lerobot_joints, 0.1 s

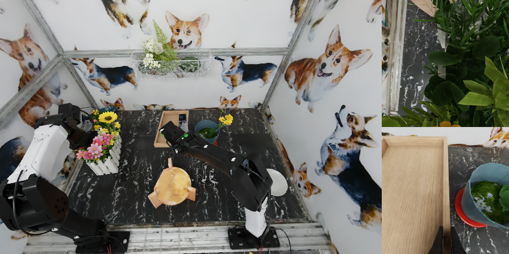R joints 44 110 91 -37 36 37, 409 -31 157, 73 -8 -67, -5 -100 7, 9. L joints 14 94 90 -69 0 4, 348 387 185, 28 7 -96, 17 -98 -2, 6. Camera -60 -50 794, 64 -1 -77, -2 -100 0
{"right_j1.pos": 43.9, "right_j2.pos": 110.4, "right_j3.pos": 91.2, "right_j4.pos": -36.7, "right_j5.pos": 35.8, "right_j6.pos": 36.7, "right_grip.pos": 10, "left_j1.pos": 13.7, "left_j2.pos": 94.3, "left_j3.pos": 90.3, "left_j4.pos": -68.9, "left_j5.pos": -0.3, "left_j6.pos": 4.0, "left_grip.pos": 7}

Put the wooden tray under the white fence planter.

{"right_j1.pos": 45.9, "right_j2.pos": 115.4, "right_j3.pos": 96.9, "right_j4.pos": -31.9, "right_j5.pos": 38.8, "right_j6.pos": 39.2, "right_grip.pos": 0, "left_j1.pos": 14.5, "left_j2.pos": 91.1, "left_j3.pos": 90.0, "left_j4.pos": -68.5, "left_j5.pos": 1.0, "left_j6.pos": 3.7, "left_grip.pos": 0}
